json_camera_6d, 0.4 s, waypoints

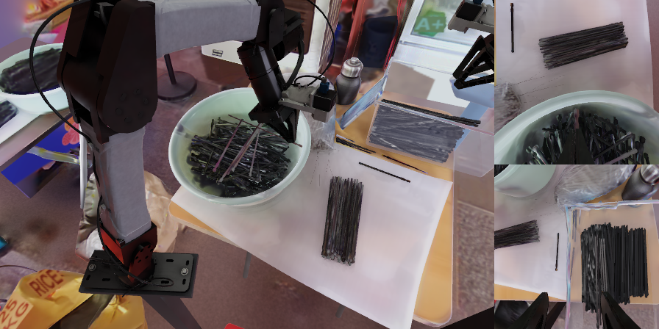R 420 -171 580, -51 46 73, 45 -58 68, 50. L 86 -55 588, 41 76 50, -52 64 -56, 3. Camera 574, -3 -63 -78
{"right": {"position": [0.420, -0.171, 0.580], "rotation": [-0.731, -0.677, -0.091, 0.449, -0.577, 0.682], "gripper": 0.050}, "left": {"position": [0.086, -0.055, 0.588], "rotation": [0.750, 0.034, -0.660, -0.521, 0.645, -0.559], "gripper": 0.003}}

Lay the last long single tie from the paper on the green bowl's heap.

{"right": {"position": [0.420, -0.171, 0.580], "rotation": [-0.731, -0.676, -0.086, 0.448, -0.573, 0.686], "gripper": 0.050}, "left": {"position": [0.032, -0.042, 0.608], "rotation": [0.704, 0.051, -0.708, -0.556, 0.661, -0.505], "gripper": 0.000}}
